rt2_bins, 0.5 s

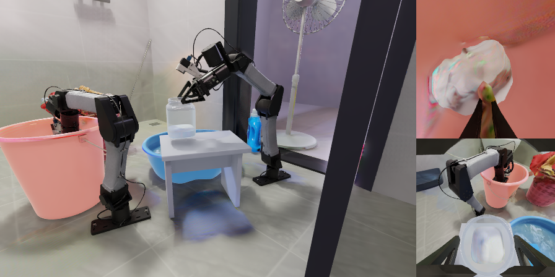R 20 98 428, 17 84 -52, 98 -19 1, 92. L 227 501 209, 32 17 -93, 55 -83 4, 14. Camera -700 341 533, 85 -41 -32, -43 -90 0

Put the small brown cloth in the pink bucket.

0 125 130 116 128 128 129 113 127 127 116 125 133 129 255
